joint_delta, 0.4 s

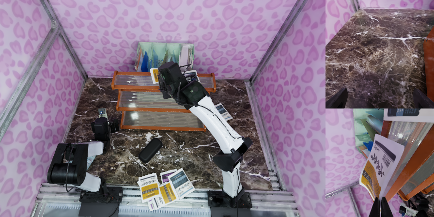R joints 44 115 138 -59 17 105, 416 21 369, 75 31 -58, -55 -19 -81, 3. L joints -1 89 24 34 -15 -3, 372 345 62, 81 25 -53, 24 -97 -9, 90. Camera -97 1 973, 52 2 -85, 4 -100 -1

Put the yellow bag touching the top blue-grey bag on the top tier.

R490524487528509491497
